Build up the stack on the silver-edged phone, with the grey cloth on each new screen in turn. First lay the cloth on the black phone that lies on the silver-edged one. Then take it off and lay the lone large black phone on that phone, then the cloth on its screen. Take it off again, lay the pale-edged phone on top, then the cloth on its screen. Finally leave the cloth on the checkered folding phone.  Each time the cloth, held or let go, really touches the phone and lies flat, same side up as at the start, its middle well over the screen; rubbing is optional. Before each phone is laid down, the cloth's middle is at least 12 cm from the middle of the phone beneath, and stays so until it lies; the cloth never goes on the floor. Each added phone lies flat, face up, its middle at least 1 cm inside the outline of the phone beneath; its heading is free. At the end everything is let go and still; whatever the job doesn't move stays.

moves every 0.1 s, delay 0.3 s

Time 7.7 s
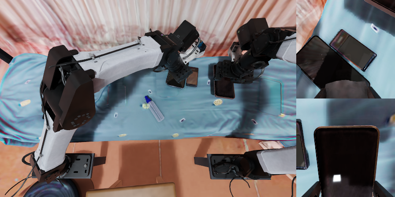C568 R578622320501599514598502483075 L540621333547586521547496412059

R502489511505503499490 L498522501497502502500
R501491510504502499490 L498516499
R501494507503501500490 L499514500
R500497503 L499513501
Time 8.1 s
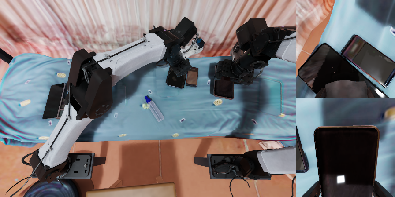C568 R578622320502599513596501474075 L542627342545587520547496412059

R500499501 L500512502
L500509502
L500508501
L499508500
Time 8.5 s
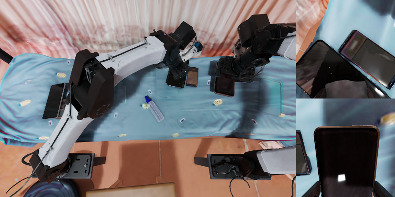C568 R578620323503599516596501472075 L541631342545588518546495411059

L498507500
L498507500
L498506500
L498506501
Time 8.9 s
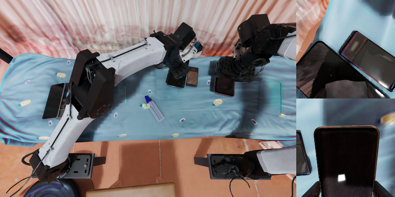C568 R578620323503599516596501472075 L542632342545587519546495411059

L498505501
L498505500
L498505500
L498505500
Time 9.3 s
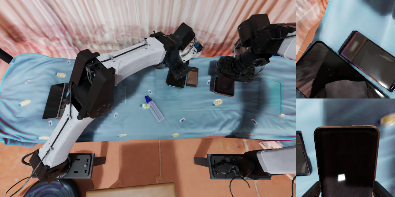C568 R578620323503599516596502472075 L542632342546587518545495411059

L498505500
L498505500
L498505500
L498504500
L498504500
L498504500
L498500500
L498496500
L498489500
L498481500
L494471492
L490461484
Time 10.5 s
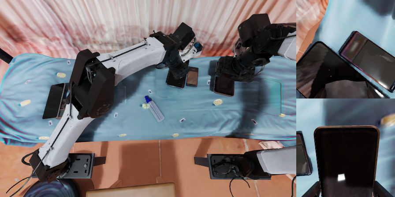C568 R578620323503599517596502472075 L542632342546587518545494411059

L480457463
L472452445
L469451435503499497500
L478450435506499493500
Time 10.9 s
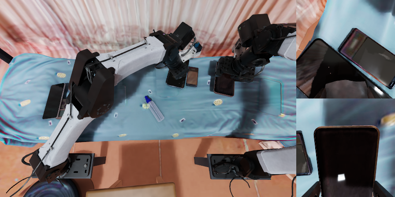C568 R578620323503599516596502472075 L539632340544588516545493411059

R488500505 L487451445509499490500
R476500511 L491453456510498489500
R454501521500499499490 L497456473510497489500
R437502531 L500460482508497490500
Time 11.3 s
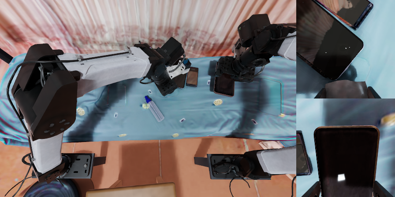C568 R578620323503599516596502472075 L524630317537592509545491411059

R428506535499501499490 L506463494507497491500
R428509533499504499490 L508466500507497491500
R440512528498505498490 L509467502506497492500
R449516524498506497490 L508468502506498492500
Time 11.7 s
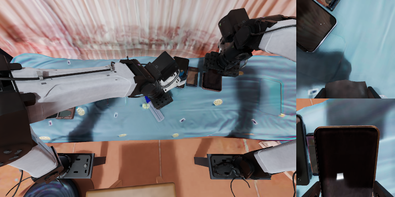C568 R566619328501598518597503477075 L520627305539591511544492411059

R465521517498506496490 L508467501506499492500
R475526511498506496490 L508467501506499493500
R488528505497505496490 L507469501505499493500
R495527504498504496490 L506477502504499495500
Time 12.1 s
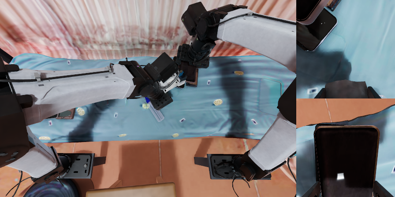C568 R540622339499598519598505480075 L520626305540591513546493411059

R499523505500504497490 L503487502502499497500
R499521506501503497490 L502496502
R500521504501503497490
R501523501499502497490
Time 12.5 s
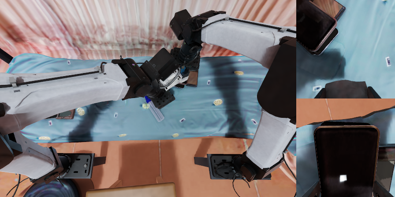C568 R536629340501599516597503477075 L521619305545588517546494411059

R502521500499502496490
R502518500499502496490
R502515500499502496490
R502514499498502496490
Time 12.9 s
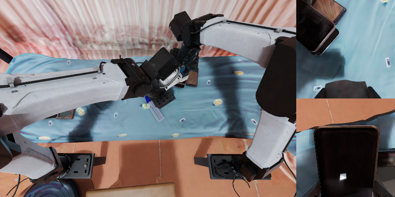C568 R535631342500598518597504477075 L521618305545588518546494412059

R502514498498502496490
R502514498498502496490 L499502499
R501512499498502497490 L499502499
R500506499 L499502499
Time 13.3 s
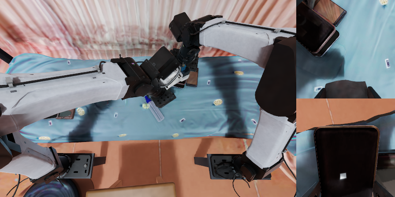C568 R535632342500598518597504477075 L522618306546587518546494412059

R501504499 L499502499
R501504499 L499502499
R501504499 L499502499
R501504499 L499502499
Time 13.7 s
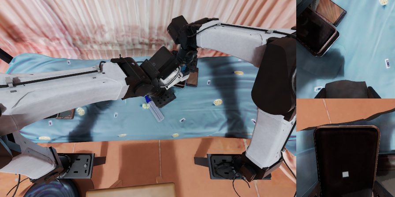C568 R536634342503598518597502475075 L522618306546587518546494412059

R501504498 L499502499
R501503498 L499502499
R501503498
R501503498 L499502499
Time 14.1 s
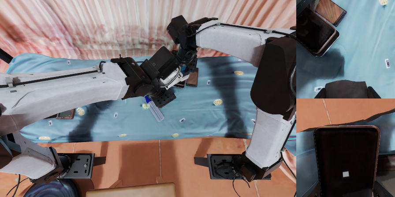C568 R535634342503598518597501475075 L522618306546587518546494412059

R501503498 L499502499
R501503498
R501503498 L499502499
R501503498
R501503498
R501503498
R501503498
R501503498
R501503498
R501501498
R501499498
R501499498499499500514
R501499498499499500514
R501498499500499500511
R500494500
R500491501
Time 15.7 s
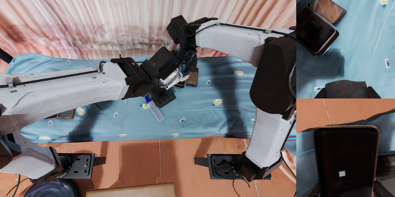C568 R535635342504598517597501475082 L522618305546587518546494412059

R500491501
R500487501
R500483500
R499475501
R499467502
R507455505503494502500
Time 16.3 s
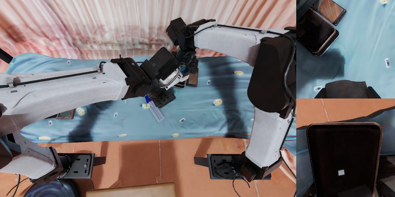C568 R536636341505599515597499475088 L521618305545587518546494412059

R516446506504488503500
R533440504504476503500
R549438505503466503500
R558443504503458502500
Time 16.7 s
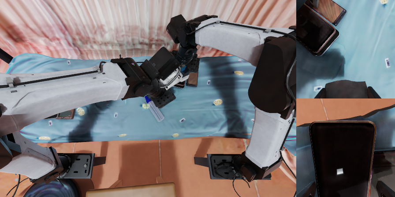C568 R537632341505599514597498477088 L521618305545587518546494412059

R559452500501452501500
R553460496500452501500 L505500511
R547463496500454502500 L510500523
R532465498502463503500 L521498545
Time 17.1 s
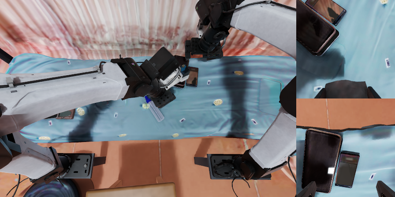C568 R554615343499599516600501503088 L521618305545587518546494412059

R521467498503471503500 L529494563
R506476497503480503500 L532493573
R496482496503487503500 L530496571
R494486498503492503500 L525503558499503500500
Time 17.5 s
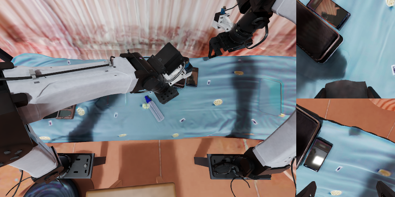C568 R572609343494599512594502534088 L524620309544588517546494412059

R495486499504495503500 L520509546498503501500
R495486500504497503500 L512516530497503502500
R495486501504498503500 L508519521496503502500
R496487501504498503500 L501521509496503502500
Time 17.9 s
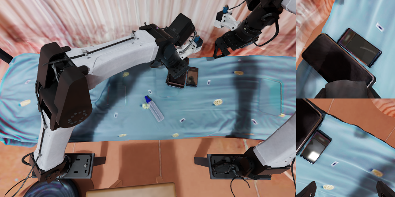C568 R576606342492599510588502547088 L537619337546586522548496412059

R497490501503499502500 L499520504497502500500
R498493501 L497516501
R499497501 L500514502
L502506505501501497500
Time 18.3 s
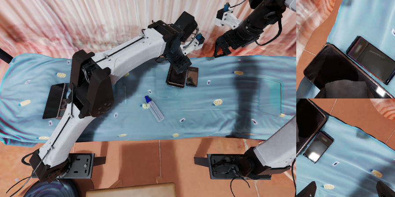C568 R575604341490599512587503549088 L540625344544588519547496412059

L504502507502501496500
L501502505
L500502504
L498502503
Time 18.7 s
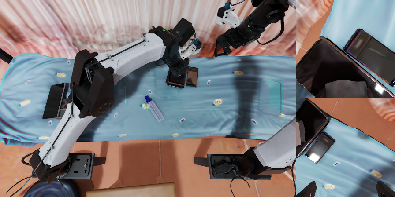C568 R574603342489599513587503550088 L540630343543589517547494412059

L498502503
L498502503
L497502502
L497502502
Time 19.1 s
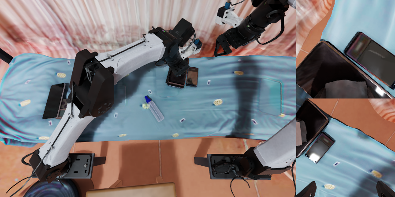C568 R574603342489598513587503550088 L541630344545587518546494412059

L497502502
L497502502
L497502502
L497500502
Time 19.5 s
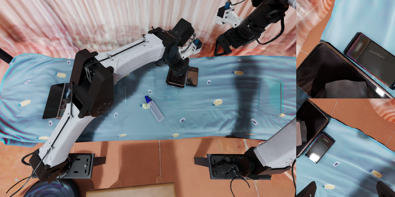C568 R574603342489598513587503550088 L541630344546587518546494411059

L497498502
L497498502500499501519
L497498502500499501519
L498498502500499501512
L500497501
L501497500
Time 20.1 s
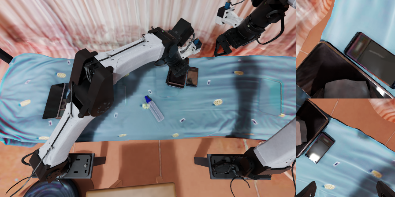C568 R574603342489598513587503550088 L540630344546587518545494411071

L501497500
L502492500
L502488500
L503480501
L502477500
